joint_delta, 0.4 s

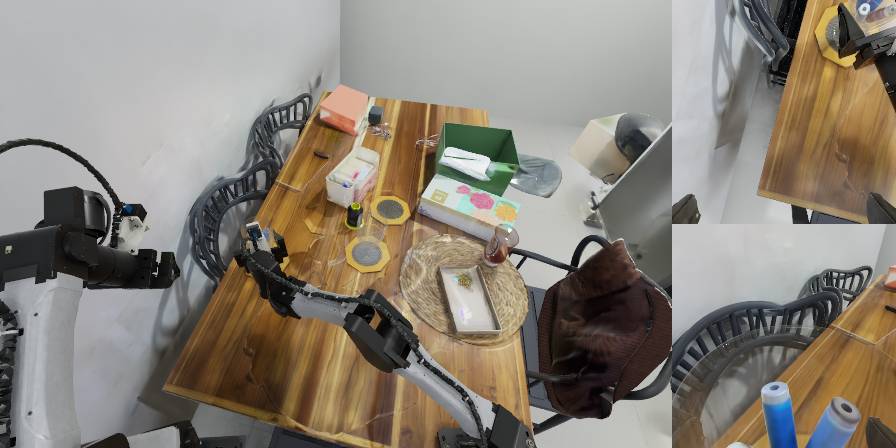R joints 54 157 125 25 36 4, 496 211 117, 94 31 -10, 32 -95 1, 92. L joints 13 78 98 -85 6 12, 274 353 303, 44 -1 -90, -2 -100 0, 93. Camera -58 12 825, 64 -3 -76, -4 -100 0

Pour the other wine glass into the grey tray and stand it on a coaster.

R497511523477501500501
